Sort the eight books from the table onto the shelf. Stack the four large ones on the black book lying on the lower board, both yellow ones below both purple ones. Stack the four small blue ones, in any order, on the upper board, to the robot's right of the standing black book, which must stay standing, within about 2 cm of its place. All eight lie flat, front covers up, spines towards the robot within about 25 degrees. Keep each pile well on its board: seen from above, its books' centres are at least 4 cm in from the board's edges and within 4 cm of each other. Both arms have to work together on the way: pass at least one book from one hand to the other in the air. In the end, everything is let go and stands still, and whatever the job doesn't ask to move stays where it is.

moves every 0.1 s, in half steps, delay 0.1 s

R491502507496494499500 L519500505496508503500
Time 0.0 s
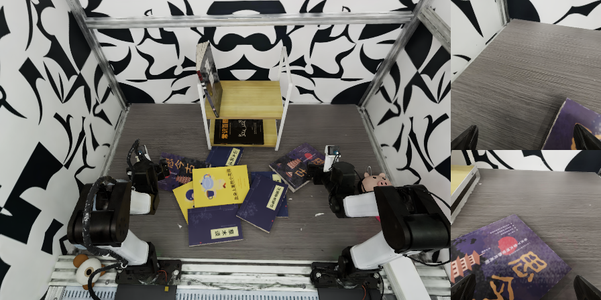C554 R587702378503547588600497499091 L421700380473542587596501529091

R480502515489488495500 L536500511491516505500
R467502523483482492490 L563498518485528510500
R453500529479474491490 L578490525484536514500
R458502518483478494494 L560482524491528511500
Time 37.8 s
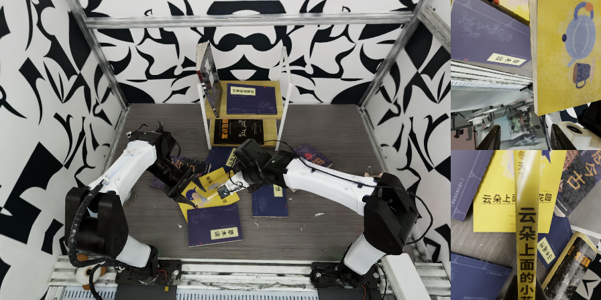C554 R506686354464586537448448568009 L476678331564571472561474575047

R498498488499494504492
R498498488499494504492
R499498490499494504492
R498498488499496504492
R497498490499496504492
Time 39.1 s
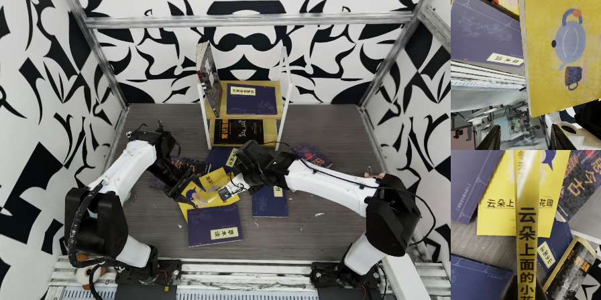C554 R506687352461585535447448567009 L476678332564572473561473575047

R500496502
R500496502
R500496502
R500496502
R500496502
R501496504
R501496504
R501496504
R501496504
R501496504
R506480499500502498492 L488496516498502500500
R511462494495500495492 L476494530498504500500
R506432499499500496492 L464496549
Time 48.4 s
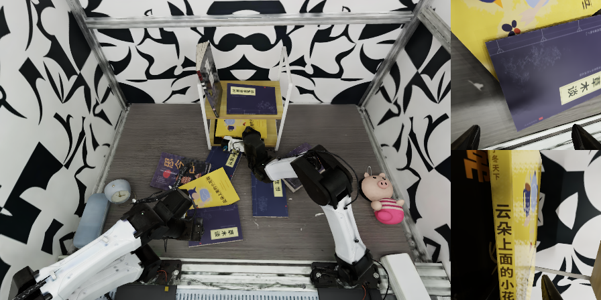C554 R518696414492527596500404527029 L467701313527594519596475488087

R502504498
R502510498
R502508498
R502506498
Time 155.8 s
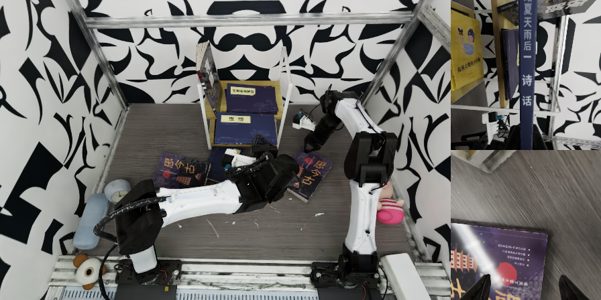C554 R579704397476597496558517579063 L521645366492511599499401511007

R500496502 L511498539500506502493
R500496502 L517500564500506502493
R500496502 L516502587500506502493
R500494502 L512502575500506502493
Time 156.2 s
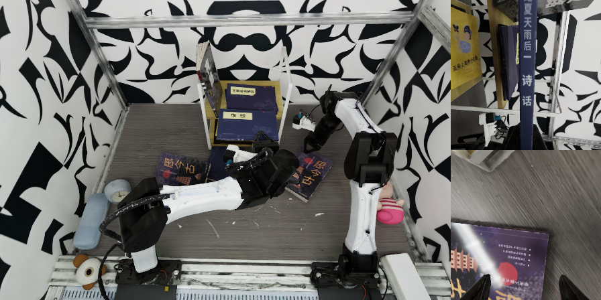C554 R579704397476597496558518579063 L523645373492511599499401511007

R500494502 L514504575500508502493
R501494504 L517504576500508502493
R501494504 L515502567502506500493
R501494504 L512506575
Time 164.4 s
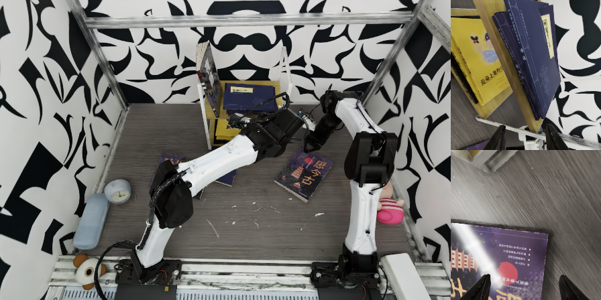C554 R579704397476597497558517580063 L526655390495548587539420546038

L530538498484540545500
L530540498484540547505
L532542496484542547505
L530540496486544544505
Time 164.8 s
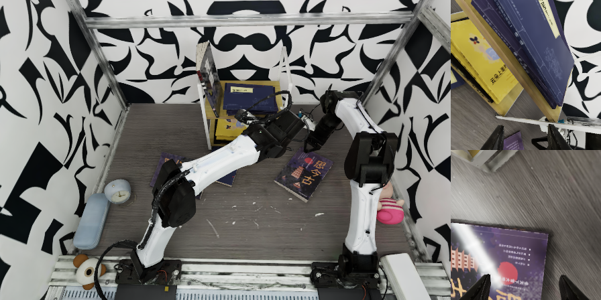C554 R579704397476597497558517580063 L530660389499554584562434543042

L527538494486544544500
L529536494488544542500
L529542494488544544500
L529540494488546542506
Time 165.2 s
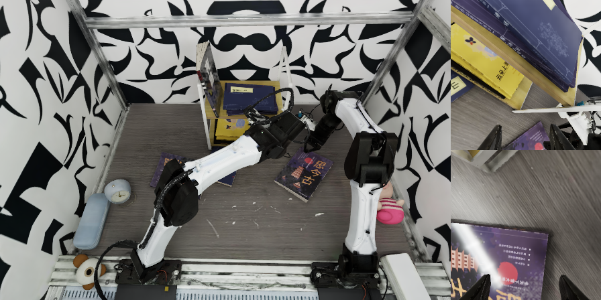C554 R579704397476597497558517580063 L532664388504559580581451533044

L529536494488546542506
L529534492489548540506
L529534492491548540500
L527536490491548540500
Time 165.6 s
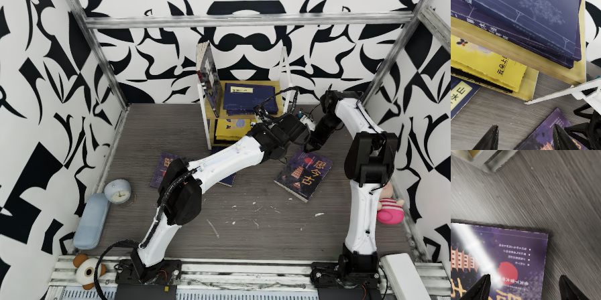C554 R579704397476597497558517580063 L535668387508564576593468517052

L527542490489548540500
L527544490489550540505
L527540490491550538505
L529536488493552535505
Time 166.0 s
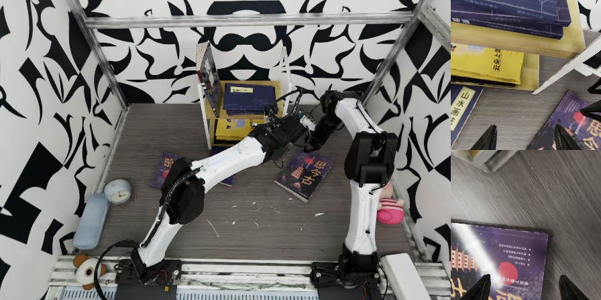C554 R579704397476597497558517580063 L538674385511570571599487497056

L529532488493552533500
L529536488493552533505
L527538488493552533500
L529536488494552531505
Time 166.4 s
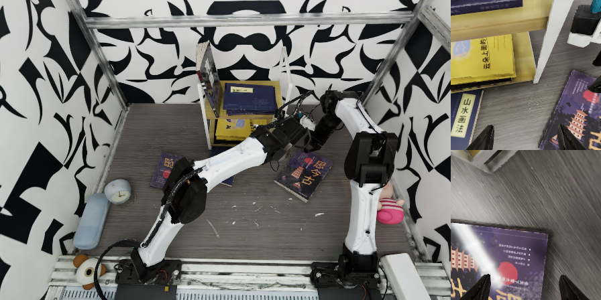C554 R579704397476597497558517580063 L540679383515574565597503475061

L529532488494552529500
L529530488496554529500
L528530486496554527500
L528532484496556527505
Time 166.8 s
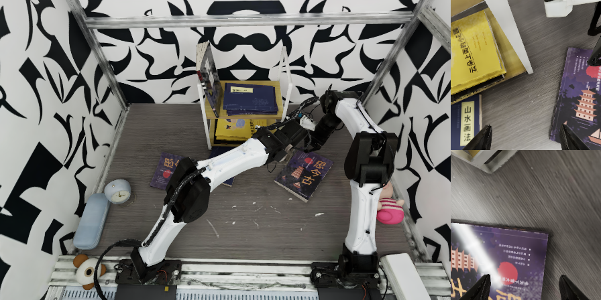C554 R579704397476597497558517580063 L542683381518579559587516453064

L528534484496556527505
L526534484496556527506
L526534484495556525500
L526530484495558523500
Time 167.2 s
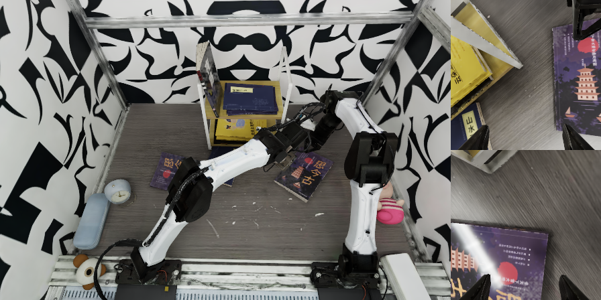C554 R579704397476597497558517580063 L544687378520583552570525433071

L528528484497558521500
L528528484497558521505
L526530484497558521505
L526530482497558519506
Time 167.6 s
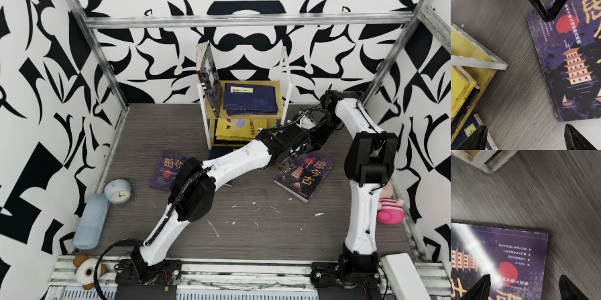C554 R579704397476597497558517580063 L546691375523586545547531417075

L524530481497558519500
L524530481498560516500
L526528480498560514500
L526530480498560512505
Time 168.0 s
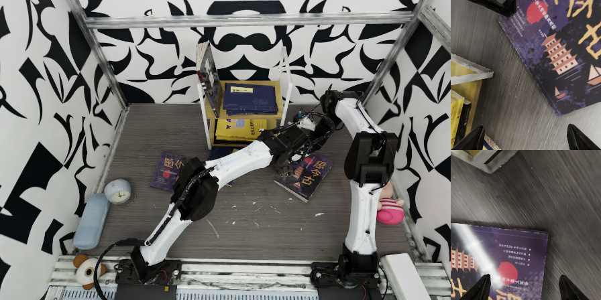C554 R579704397476597497558517580063 L548694372525589539521534408078

L523530479498558512505
L520524485497546508500
L520520485497542506500
L520518487497538505500
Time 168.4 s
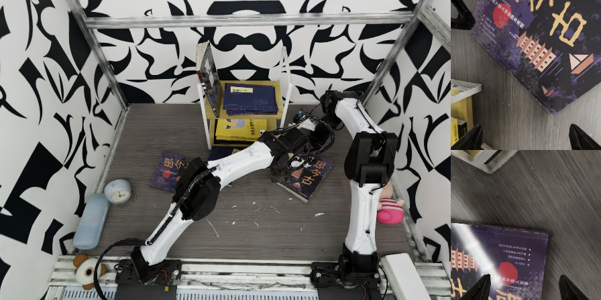C554 R579704397476597497558517580063 L549698370527591532498534406082

L520518487497540505500
L517516490498530502500
L516518488498532502505
L516518488496534503505
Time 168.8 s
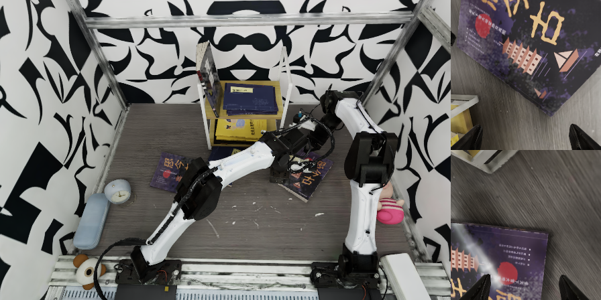C554 R579704397476597497558517580063 L550699368528592529483534408084

L516518488496530501500
L515518490496522501500
L511514494496514499500
L511512494495508497500
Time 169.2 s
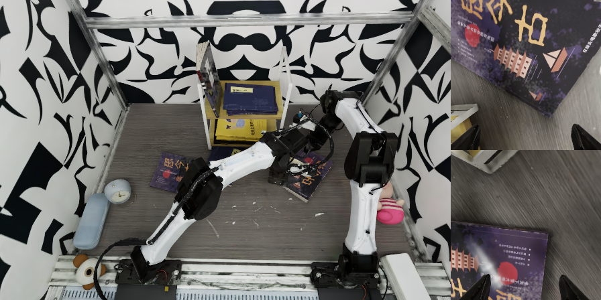C554 R579704397476597497558517580063 L550700367529592526473534410087

L512512496495506497500
L510512497495506497500
L510510499495504497500
L508506501
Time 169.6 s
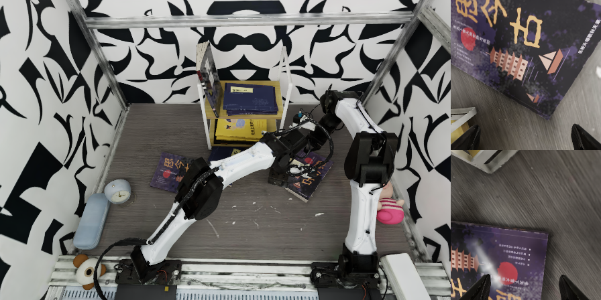C554 R579704397476597497558517580063 L551702366529593524471532410087

L506498503
L505492505
L503492508
L503492506
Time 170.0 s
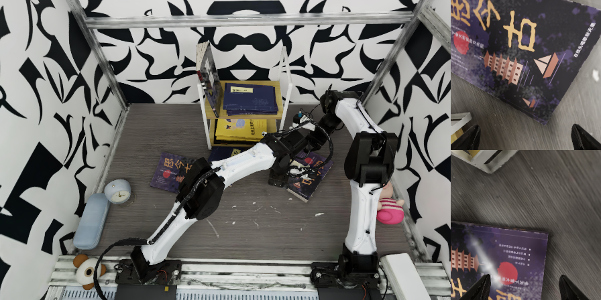C554 R579704397476597497558517580063 L551702366530593522471531410087

L501496504
L500496502
hold
hold
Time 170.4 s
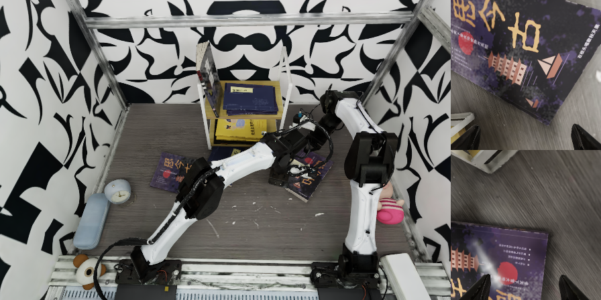C554 R579704397476597497558517580063 L552702367531592523471532410087

hold
R498524502500506500500 L491522509500506500500
R495548505500512500500 L482546519502514500500
R494560503498512500500 L482558515500512502500
R496556501498508500500 L485556508500510502500
R497542506 L502534500500506498500
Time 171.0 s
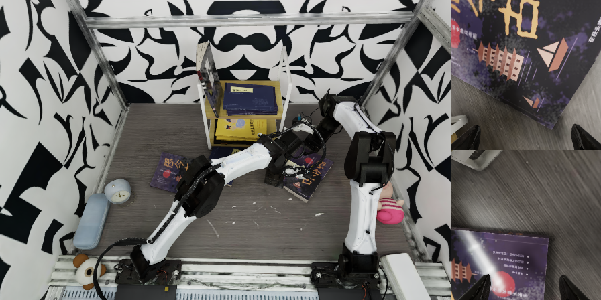C554 R579709397476597498562517577063 L549708370531592522468532411087

R496540503 L507532493500506498500
R497540496 L503534490
R497544490494502501500 L496538486497504505500
R497550480490502499500 L487552482491502511500
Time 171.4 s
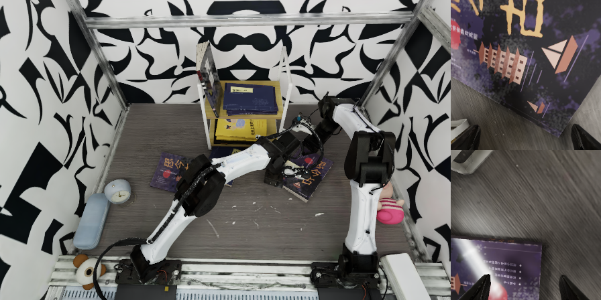C554 R579711399476597500562515577063 L550710370533591523467534412087

R496554474486502498500 L481564478490502516500
R494554469484502498500 L479570481488502518500
R491552465484500498500 L482562484490502517500
R485548462484500498500 L489554491492502515500
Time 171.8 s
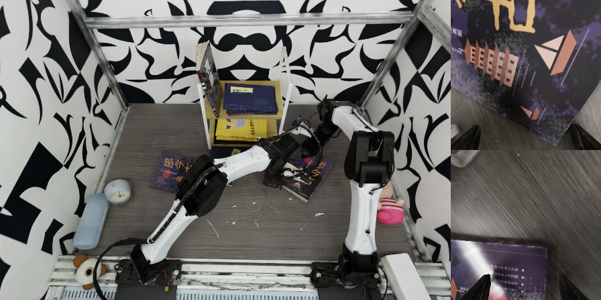C554 R579715396476597497563518576063 L550712370532592522466533412087

R478540461484498500500 L492552497492502513500
R474536457484498500500 L494550501493500511500
R469536448480498503500 L495546505497500508500
R465536440476496503500 L497540510501498506500
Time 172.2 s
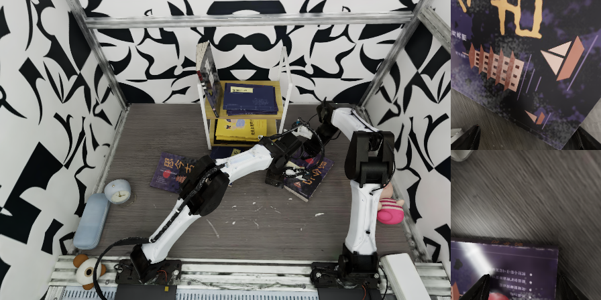C554 R578715396476597498563517576063 L552712372532592522466533412087

R465536438473496506500 L500534514503498504500
R463536435471496506500 L502532516504498501500
R462534433469496508500 L505526520506496499500
R460532431469496508500 L507522521508496497500
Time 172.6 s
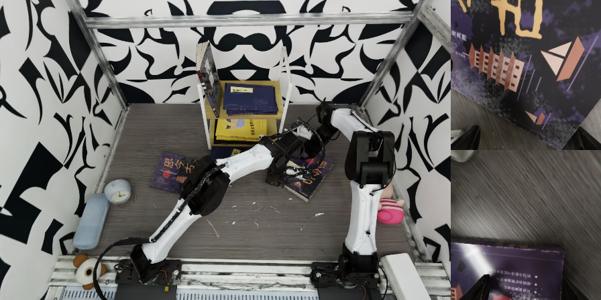C554 R578715396476597498564517575063 L552712372532592522466533412087

R458532431469494508500 L510518525510496497500
R458530429467494511500 L512512527509496495500
R456530427467494511500 L516508530511496492500
R455528425465494511500 L516506530511496492500
R456528427465494511500 L516506530513496492500
R456528427467494511500 L516506530511496492500
R456528427467494511500 L516506530511496492500
R456528427467494511500 L516506530511496490500
R456528427465494511500 L516506530511496490500
R456528427465494511500 L516506530511496492500
R456528427467494511500 L516506530513496492500
R456528427467494511500 L516506530513496492500
R450512434476492519500 L522484531512496486500
R446496443486492528500 L527462533511494478500
R441480450497490535500 L531440532511494474500
R436464458504488542500 L535418534512492468500
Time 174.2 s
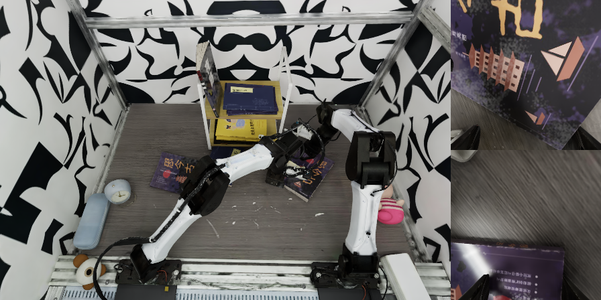C554 R578715395474597501563516576063 L552713372532592521466532412087

R433448451509486549500 L530404528511488466500
R432438445514484555500 L527390522511484462500
R430438431514482559500 L522380511509480460500
R431440427514480559500 L519376507507476461500
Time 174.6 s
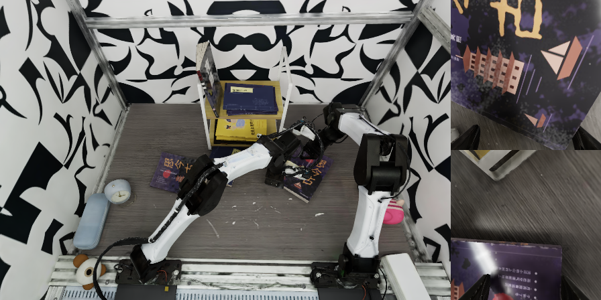C554 R575708393460591513558514581063 L550709368535592517470528409087

R429444425514476559500 L520380501507474461500
R428446421514474559500 L520388497505472463500
R426448415514474561500 L519394489505474465500
R430446415514474561500 L522398485504474467500
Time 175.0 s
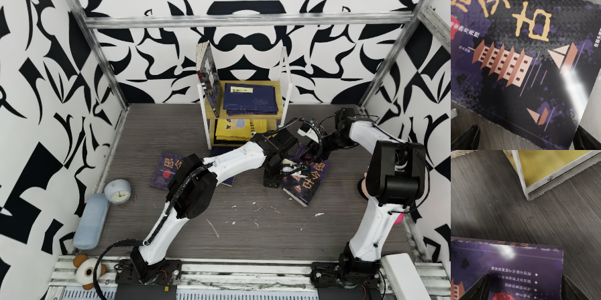C554 R572700387443579522549512586063 L547701362539591513479523405087

R432446415515474563500 L522404485504478467500
R434444418515472563500 L520408487504478469500
R438446420513474565500 L519414489504482471500
R443446423513474565500 L521418491504484473500
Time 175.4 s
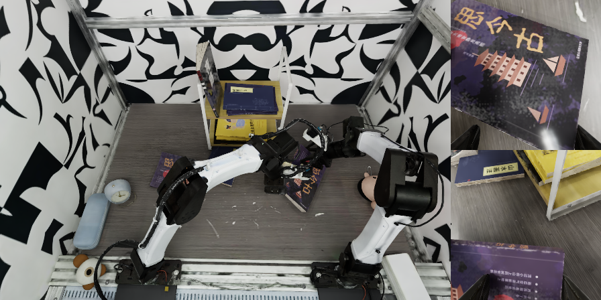C554 R568694381426562526539508592064 L547694353543590509486516402087

R452448428515478565500 L523424493503490475500
R458446431515480563500 L523428495501494478500
R467452440514484561500 L526436498497502478500
R477456449514488559500 L529436502495508477500
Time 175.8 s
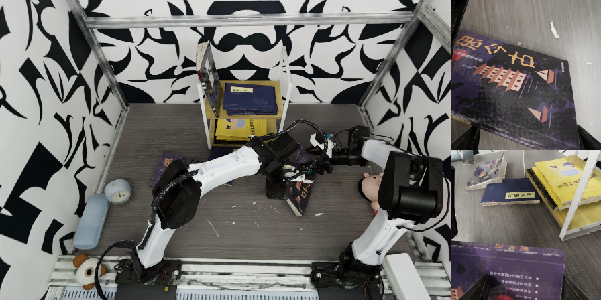C554 R566690375413542526531505595064 L548690346546589501485509402087

R480466460506492546500 L527444502489516475490
R481478468498494531500 L521462503481522478490
R481488476495494521500 L513488508473522482494
R483496478494494515500 L509510509468524486500
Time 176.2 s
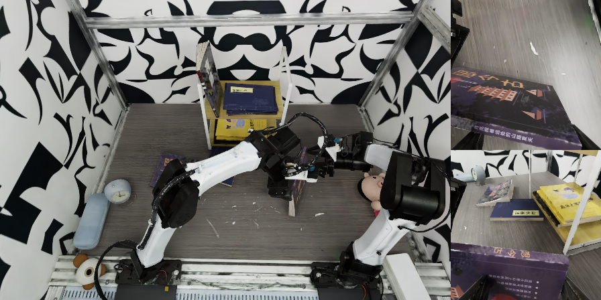C554 R566687373409531527529503596064 L551684342553584484475498403079

R485496480494496515500 L507518509467516493504
R487496482494496513500 L509514509467508494500
R487498482494496513500 L509506507474488502500
R487500482493496511500 L508502503477474507500
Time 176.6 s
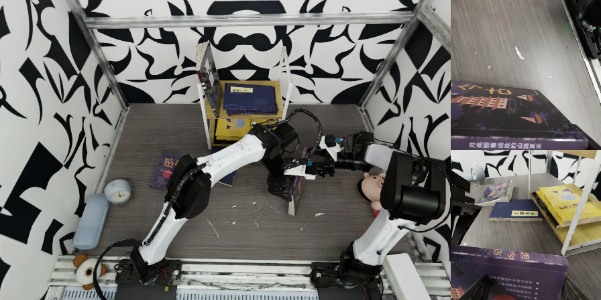C554 R567687373409530528530502596064 L552688341551579466469480407083

R490500489493496511500 L510500499478462513506
R496498499495496511500 L513500492476456517506
R503496506495496511500 L519500489476452519500
R508494511495496509500 L520500487477452521500
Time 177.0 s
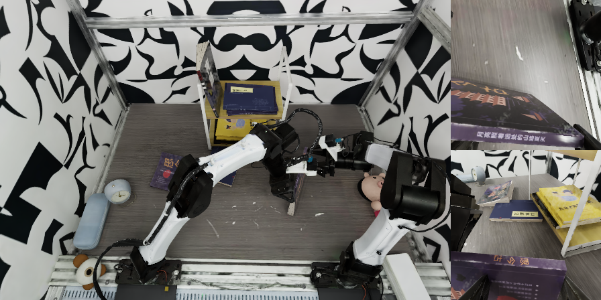C554 R567686374408529527528501596064 L553688341552579467488468406088

R514494512495498509500 L519502493477450521489
R516492510493498509500 L520502497477450521489
R518492512493500509500 L521508505476448519481
R518494514493500507500 L520514511474448520487
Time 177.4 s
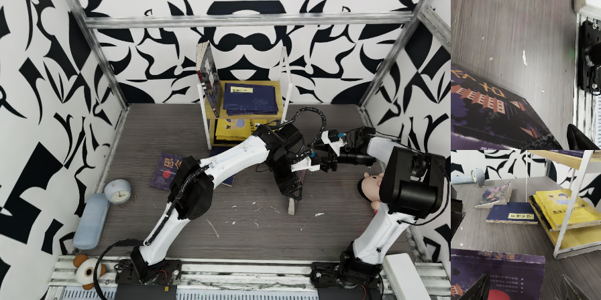C554 R570683378408529527528500596064 L556686342553580471513459410072

R516496510493500507500 L516522514475448522481
R514500510493500507500 L516524514475448522487
R506504501491500507500 L510524513474448520480
R499508496491498507500 L506526511476448519486
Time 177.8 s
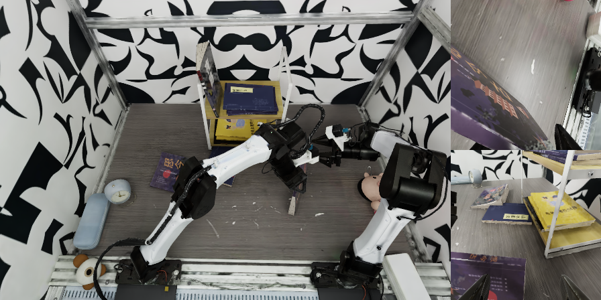C554 R573682381408529527528499596064 L558687345554581475537451421048

R497510492491498507500 L504526514476448519480
R497510494493500507500 L502530516478448519487
R497510494493500507500 L498532514476448517492
R497510494493500507500 L498532514476448517500
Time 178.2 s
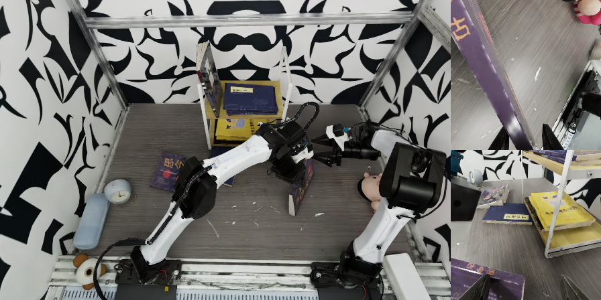C554 R572681381408529527528499596064 L559688348554582480557447438029

R497510496493500507500 L491534509476448517487
R497508496493500505500 L489532506476448517487
R499504496 L488530500484464514476
L491514495493482507483
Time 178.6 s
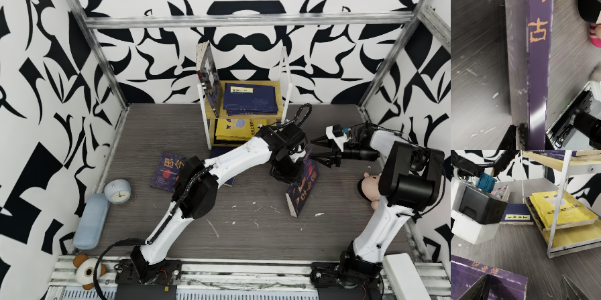C554 R572683380407527526527503596064 L557693349552584483574446459009

L499496494498494502492
L499492494500496500492
L497492494500498502492
L497492494
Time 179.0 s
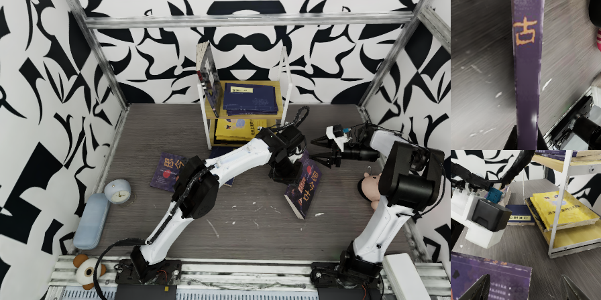C554 R572683380407527526527503596064 L558694349552584483575446461009

L497492494
L497492494
L495492497
L496492499
L494494499
L496494499
L495494497
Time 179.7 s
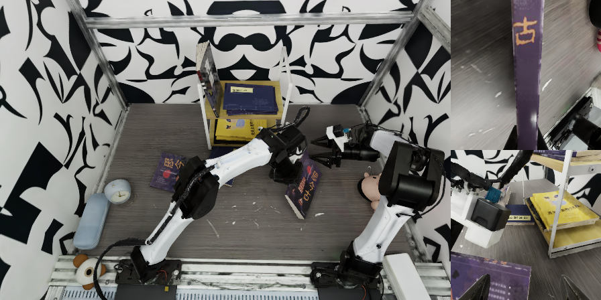C554 R572683380407527526527503596064 L558693349551584484576447462009

L497494496
L497496496
L500496498
L502498498
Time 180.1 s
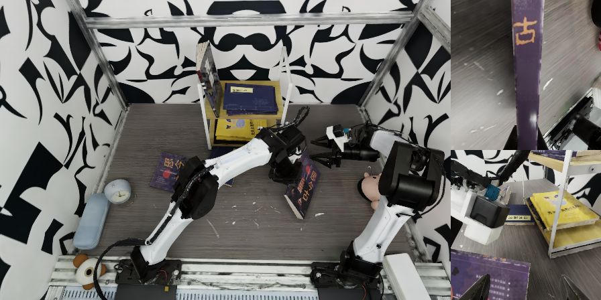C554 R572683380407527526527503596064 L557693349550585484576448462009

L504498499
L504498499
L504498499
L504498499
L504498499
L504498499
L504498499
L504498499
L504498499
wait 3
